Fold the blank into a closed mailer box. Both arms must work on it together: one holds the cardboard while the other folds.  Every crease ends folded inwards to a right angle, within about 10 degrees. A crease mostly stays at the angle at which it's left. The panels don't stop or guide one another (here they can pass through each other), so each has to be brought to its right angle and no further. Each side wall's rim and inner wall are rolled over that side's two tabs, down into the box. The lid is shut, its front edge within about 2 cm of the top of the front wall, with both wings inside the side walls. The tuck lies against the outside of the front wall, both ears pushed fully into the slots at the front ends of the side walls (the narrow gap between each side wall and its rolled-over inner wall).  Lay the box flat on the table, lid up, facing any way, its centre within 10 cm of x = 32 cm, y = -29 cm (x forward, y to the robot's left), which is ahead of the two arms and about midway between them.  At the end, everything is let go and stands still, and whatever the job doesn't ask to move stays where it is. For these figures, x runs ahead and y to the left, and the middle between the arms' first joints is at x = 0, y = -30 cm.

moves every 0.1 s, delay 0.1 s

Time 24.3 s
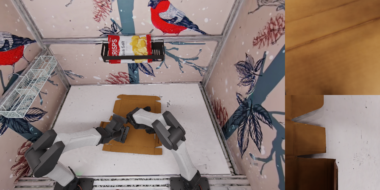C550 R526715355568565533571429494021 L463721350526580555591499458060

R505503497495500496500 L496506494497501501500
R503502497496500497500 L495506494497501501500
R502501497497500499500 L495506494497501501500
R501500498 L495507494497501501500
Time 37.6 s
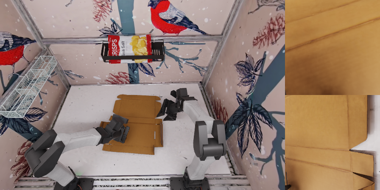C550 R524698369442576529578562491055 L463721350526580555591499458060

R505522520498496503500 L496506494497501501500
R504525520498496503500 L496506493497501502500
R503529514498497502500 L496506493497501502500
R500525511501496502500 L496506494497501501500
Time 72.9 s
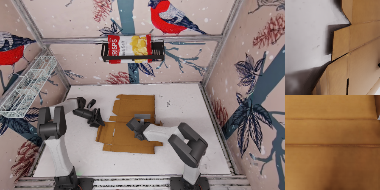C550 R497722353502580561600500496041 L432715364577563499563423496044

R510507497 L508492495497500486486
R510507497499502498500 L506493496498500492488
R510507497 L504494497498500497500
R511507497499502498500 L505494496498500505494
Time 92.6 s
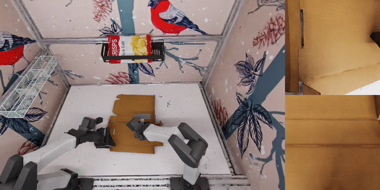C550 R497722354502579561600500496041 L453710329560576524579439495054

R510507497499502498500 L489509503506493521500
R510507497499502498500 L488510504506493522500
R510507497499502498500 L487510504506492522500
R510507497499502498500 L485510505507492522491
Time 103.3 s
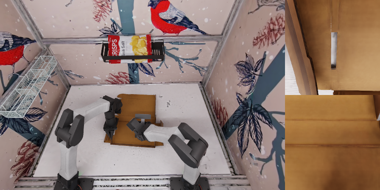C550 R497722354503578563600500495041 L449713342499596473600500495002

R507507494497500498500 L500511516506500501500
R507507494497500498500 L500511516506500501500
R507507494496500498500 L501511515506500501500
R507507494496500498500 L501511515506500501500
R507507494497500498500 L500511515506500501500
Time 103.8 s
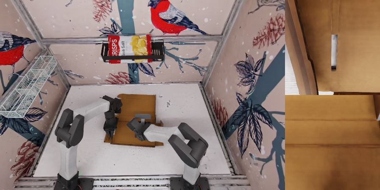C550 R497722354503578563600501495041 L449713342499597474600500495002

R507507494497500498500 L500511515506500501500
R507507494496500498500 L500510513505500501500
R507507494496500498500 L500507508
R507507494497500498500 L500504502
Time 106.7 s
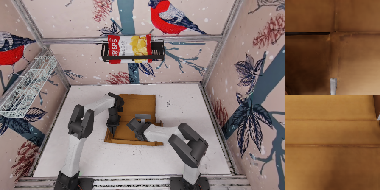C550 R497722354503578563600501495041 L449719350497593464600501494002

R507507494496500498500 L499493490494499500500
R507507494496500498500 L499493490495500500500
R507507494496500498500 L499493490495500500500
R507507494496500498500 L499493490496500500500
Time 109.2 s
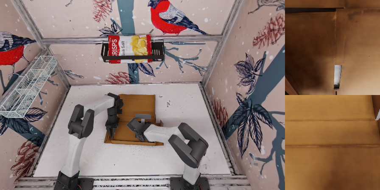C550 R497722354503578563600500495041 L449717345497589455600501495011

R506507494496500498500 L500502506504500500500
R507507494496500498500 L499499503502500501500
R506507494496500498500 L498496502
R506507494496500498500 L497493503
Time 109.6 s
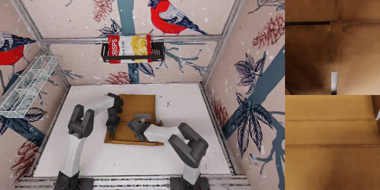C550 R497722354503578563600500495041 L449718347498590457600500495011

R506507494496500498500 L497488507504500502500
R506507494496500498500 L497484511508500502500
R506507494496500498500 L498477515511500500500
R506507494496500498500 L500472518514501499500
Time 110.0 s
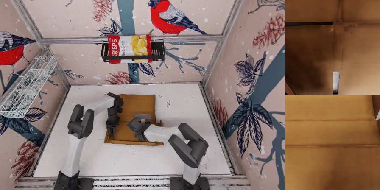C550 R497722354503578563600500495041 L449717348497591460600501495011

R506507494496500498500 L501470523514501495500
R506507494496500498500 L501472527514501492500
R506506494496500498500 L500475536513501487540
R506507494496500498500 L499478543513501483540
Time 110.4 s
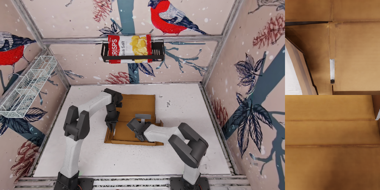C550 R497722354503578563600500495041 L450710352500595470600498494011

R506507494496500498500 L498482559515500476530
R506507494496500498500 L499487567516499472508
R506507494496500498500 L502496574519499469500
R506507494496500498500 L504507577520498468500
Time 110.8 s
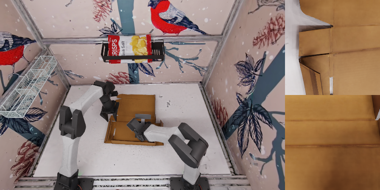C550 R497722354503578563600500495041 L448702370521597490597478494054

R506507494496500498500 L504518567518499469500
R506507494496500498500 L505520559519499469500
R506507494496500498500 L504520540516499471500
R506507494496500498500 L502520522513499473500
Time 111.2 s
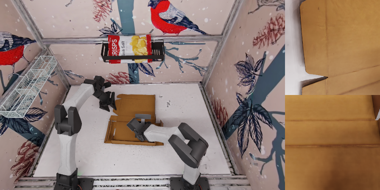C550 R497722354503578563600500495041 L446705389547588511588454493054

R506507494496500498500 L499512507509499478500
R507507494496500498500 L498501501509498482500
R506507494496500498500 L497494500507498487500
R506507494496500498500 L496496496504498491500
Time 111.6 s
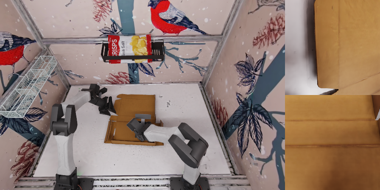C550 R497722354503578563600500495041 L445714388560578515580440495054

R506507494496500498500 L495500495501498494500
R506507494496500498500 L495504493498498496500
R506507494496500498500 L495504495497498497500
R506507494496500498500 L496503497498499498500
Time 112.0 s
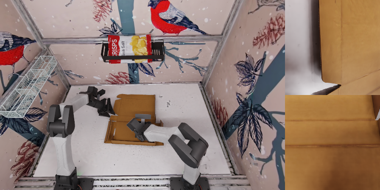C550 R497722354503578563600500495041 L443716386563576516578437495054

R506507494496500498500 L497502497498499498500
R506507494496500498500 L497504496497499498500
R506507494496500498500 L497503496497499498500
R506507494496500498500 L497502497497499498500
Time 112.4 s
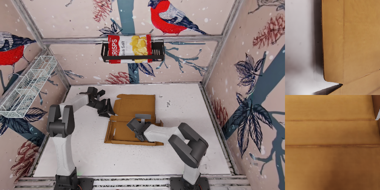C550 R497722354503578563600500495041 L443716386563576516578437495054

R506507494496500498500 L497502497497499498500
R506507494496500498500 L497502497497499498500
R506507494496500498500 L498502497497499498500
R506507494496500498500 L499502496497499498500
R506507494496500498500 L500503496
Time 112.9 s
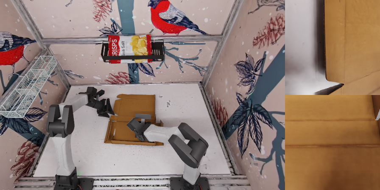C550 R497722354503578563600500495041 L442716386563576517577436496054

R506507494496500498500 L501503496
R506507494496500498500 L501502497
R506507494496500498500 L501503498
R506507494496500498500 L500503498
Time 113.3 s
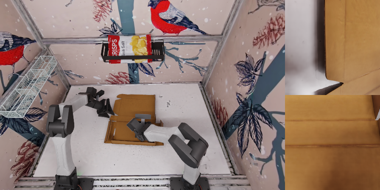C550 R497722354503578563600500495041 L443716386564575516576435497054

R506507494496500498500 L500503498
R506507494496500498500 L500503498
R506507494496500498500 L500503498
R506507494496500498500 L500503498
R506507494496500498500 L500503498
R506507494496500498500 L500503499
R506507494496500498500 L500502499
R506507494496500498500 L500502500
R506507494496500498500 L500502500
R506507494496500498500
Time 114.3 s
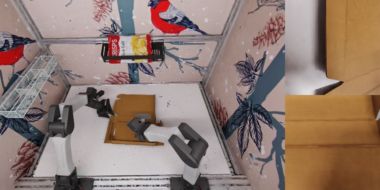C550 R497722354503578563600500495041 L443716385564575515576435497054

R506507494496500498500
R506507494496500498500
R506507494496500498500
R506507494496500498500
R506507494496500498500 L503500500
R506507494496500498500 L507500500
R506507494496500498500 L510500500
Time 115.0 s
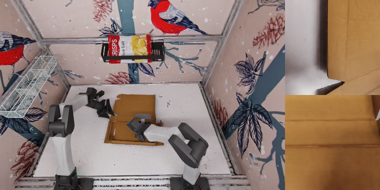C550 R497722354503578563600500495041 L443717385564575515576435498054

R506507494496500498500 L511500501
R506507494496500498500 L513500501
R506507494496500498500 L514500503
R506507494496500498500 L511499504503501501500
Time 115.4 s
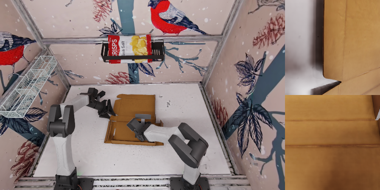C550 R497722354503578563600500495041 L445717384564575513576435500054

R506507494496500498500 L508499505504501501500
R506507494496500498500 L506499506505500501500
R506507494496500498500 L504499507505500501500
R506507494496500498500 L505494507505500501500
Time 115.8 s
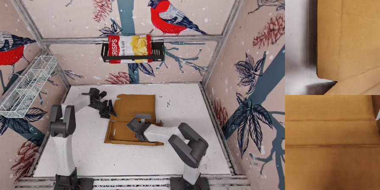C550 R497722354503578563600500495041 L447717383565575512576435500054

R506507494496500498500 L507489507505500501500
R506507494496500498500 L510485508505500501500
R506507494496500498500 L511481508505500501500
R506507494496500498500 L513479508506501501500
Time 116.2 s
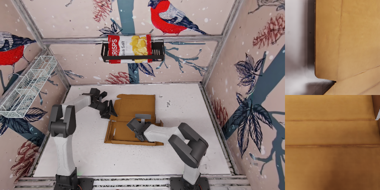C550 R497722354503578563600500495041 L448717383565575512576435501054

R506507494496500498500 L513476509506500501500
R506507494496500498500 L513475510507500501500
R506507494496500498500 L512475511507500501500
R506507494496500498500 L508477511508500501500
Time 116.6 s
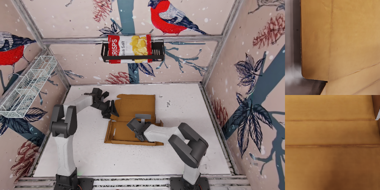C550 R497722354503578563600500495041 L451716382565575510576435502054

R506507494496500498500 L508477512508499502500
R506507494496500498500 L508477512508499502500
R506507494496500498500 L509477512508500502500
R506507494496500498500 L509477512509500501500
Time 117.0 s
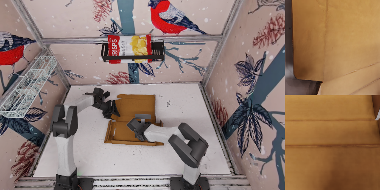C550 R497722354503578563600500495041 L453716382565576509576435503054

R506507494496500498500 L508478512509500501500
R506507494496500498500 L507479512509499501500
R506507494496500498500 L507479512509500501500
R506507494496500498500 L506479512509500501500
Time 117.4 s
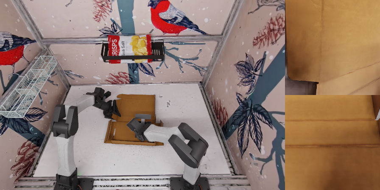C550 R497722354503578563600500495041 L454715382565576509576435503054

R506507494496500498500 L506479512509500501500
R506507494496500498500 L505478513509500501500
R506507494496500498500 L505478513509500501500
R506507494496500498500 L505479512509500500500
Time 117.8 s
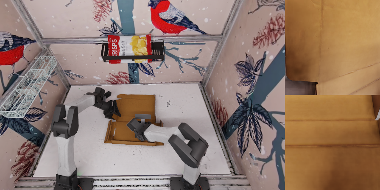C550 R497722354503578563600500495041 L455716382564576509576436503054

R506507494496500498500 L503481510508500500500
R506507494496500498500 L501486508506500499500
R506507494496500498500 L499493507504500500500
R506507494496500498500 L499502503
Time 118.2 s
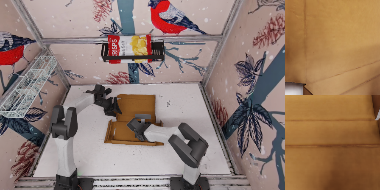C550 R497722354503578563600500495041 L456709384564575515576435498054

R506507494496500498500 L498506500
R506507494496500498500 L498506499
R506507494496500498500 L498506498
R506507494496500498500 L498506498
R506507494496500498500 L498506498
R506507494496500498500 L498505498
R506507494496500498500 L499506498
R506507494496500498500 L499505498
R506507494496500498500 L499505498
R506507494496500498500 L499505498
R506507494496500498500 L500505498
R506507494496500498500 L500505498
R506507494496500498500 L500505498
R506507494496500498500 L499505498
R506507494496500498500 L500505498
R506507494496500498500 L491502494497501500500
R506507494496500498500 L483498490495502500500
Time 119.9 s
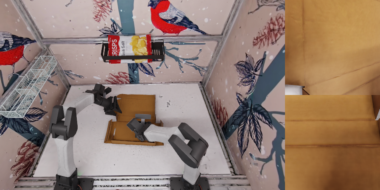C550 R497722354503578563600500495041 L456709385564575516577436497054

R506507494496500498500 L483497509497499501500
R506507494496500498500 L484496529498495500500
R506507494496500498500 L490494549500493500500
R506507494496500498500 L493492556502492500500
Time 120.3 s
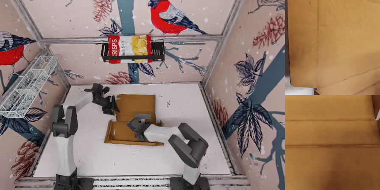C550 R497722354503578563600500495041 L452710387563576515577437499054

R506507494496500498500 L492492551499491500500
R506507494496500498500 L490495545495490500500
R506507494496500498500 L490494558502489499500
R506506494496500498500 L491493572511489499500
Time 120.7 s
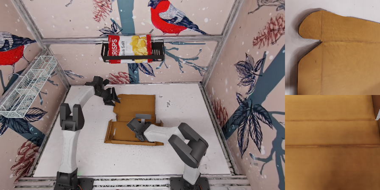C550 R497722354503578563600500495041 L451710410562575525577436500054

R506507494496500498500 L493491570516489498500
R506507494496500498500 L494490561520488497500
R506507494496500498500 L495492533511491498500
R506507494496500498500 L496490522508494498500
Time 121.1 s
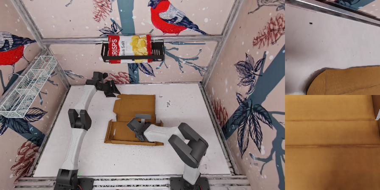C550 R497722354503578563600500495041 L449711430560568543576436496054

R506507494496500498500 L497488514506496498500
R506507494496500498500 L498488510504497498500
R506507494496500498500 L497489508503497498500
R506507494496500498500 L497490507503497499500
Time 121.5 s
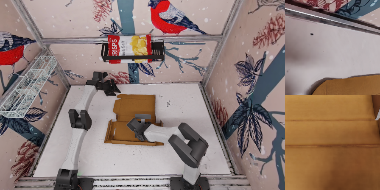C550 R497722354503578563600500495041 L449711433559566546576436495054

R506507494496500498500 L497491506503498499500
R506507494496500498500 L498495504
R506507494496500498500
R506507494496500498500 L500504499
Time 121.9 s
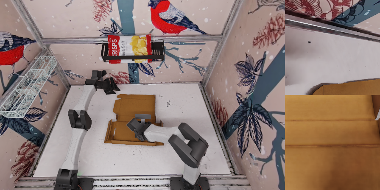C550 R497722354503578563600500495041 L448707435558564550576435494054

R506507494496500498500 L501504498
R506507494496500498500 L501502498
R506507494496500498500 L501499498
R506507494496500498500 L501498498
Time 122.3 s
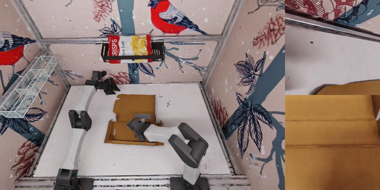C550 R497722354503578563600500495041 L448709436558564550576435495054

R506507494496500498500 L501499497
R506507494496500498500 L501501496
R506507494496500498500 L500501496
R506507494496500498500 L501501497
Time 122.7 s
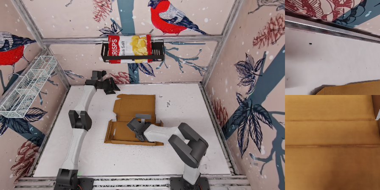C550 R497722354503578563600500495041 L448708436558564550576435494054

R506507494496500498500 L501500498
R506507494496500498500
R506507494496500498500
R506507494496500498500
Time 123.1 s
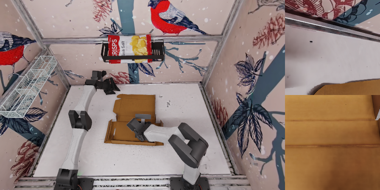C550 R497722354503578563600500495041 L448708435558564550576435495054

R506507494496500498500
R506507494496500498500 L500506499502498500500
R506507494496500498500 L499511498503496500500
R506507494496500498500 L499512496502496500500
R506507494496500498500 L498520491496494501500
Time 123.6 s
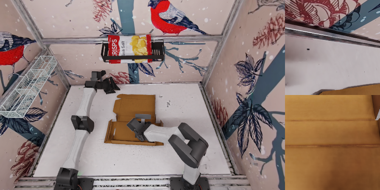C550 R497722354503578563600500495041 L448708437558560556575435491054

R506507494496500498500 L498518493497493501500
R506507494496500498500 L499513497500493500500
R506507494496500498500 L501511498501495500500
R506507494496500498500 L502509499500497500500
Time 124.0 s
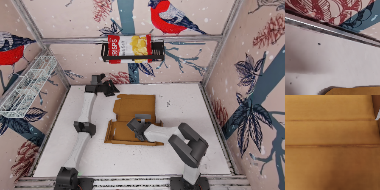C550 R497722354503578563600500495041 L447712435554560559576435496054

R506507494496500498500 L503508499
R506507494496500498500 L504507499
R506507494496500498500 L504507499
R506507494496500498500 L505506499
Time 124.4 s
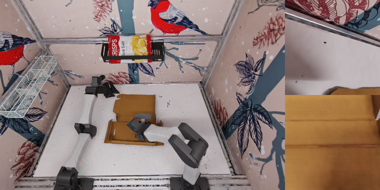C550 R497722354503578563600500495041 L446715435553561559576436498054

R506507494496500498500 L505504500
R506507494496500498500 L505501500
R506507494496500498500 L505499500
R506507494496500498500 L505498500
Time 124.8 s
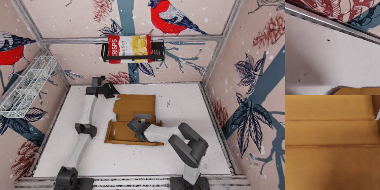C550 R497722354503578563600500495041 L446717435553561559577436499054

R506507494496500498500 L505498500
R506507494496500498500 L505498500
R506507494496500498500 L504498500
R506507494496500498500 L504498501
R506507494496500498500 L502498501
R506507494496500498500 L501498501
R506507494496500498500 L501498501
R506507494496500498500 L501498501
R506507494496500498500 L501498501
R506507494496500498500 L501498501
R506507494496500498500 L501498501
R506507494496500498500 L501498501
R506507494496500498500 L499495500498503500500
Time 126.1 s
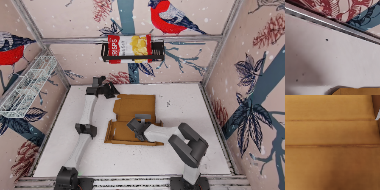C550 R497722354503578563600500495041 L447717435553561559576436498054

R506507494496500498500 L498492500495506500500
R506507494496500498500 L497493500495505500500
R506507494496500498500 L497493499496505500500
R506507494496500498500 L498494499499504500500
R506507493496500498500 L498495499499504500500
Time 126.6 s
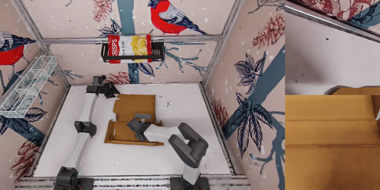C550 R497722354503578563600500495041 L447717435553563556577436500054

R506507494496500498500 L499496499499504500500
R506507494496500498500 L499497499499503500500
R506507494496500498500 L500497498498503500500
R506507494496500498500 L501498498498503500500
R506507494496500498500 L501498498498503500500
R506507494496500498500 L500498499498503500500
R506507494496500498500 L499498499498503500500
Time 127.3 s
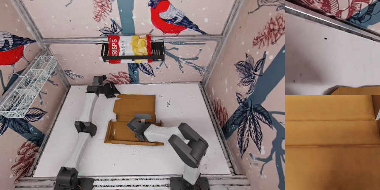C550 R497722354503578563600500495041 L448717435554563556577436499054

R506507494496500498500 L498498499498503500500
R506507494496500498500 L498498499498503500500
R506507494496500498500 L498498499498503500500
R506507494496500498500 L498498499
R506507494496500498500 L498498499
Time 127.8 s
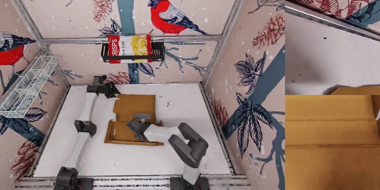C550 R497722354503578563600500495041 L448717435554564555577436498054

R506507494496500498500 L498498499
R506507493496500498500 L498498499
R506507494496500498500 L499499499
R506507494496500498500 L499499499
